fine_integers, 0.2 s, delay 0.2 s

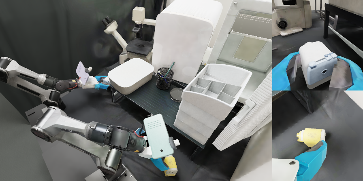R 171 -400 116, 50 -35 -79, -61 -79 -3, 122. L 334 156 72, 90 -28 -32, -29 -96 3, 54. Camera -99 -497 789, 51 47 -72, 68 -73 0
17129,-40044,11555,26573,-9163,9270,12160,33433,15620,7234,23842,-3325,17027,5437

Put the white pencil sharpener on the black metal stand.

17123,-40050,11553,26573,-9162,9266,12200,32551,15657,8009,23480,-4072,17165,1712
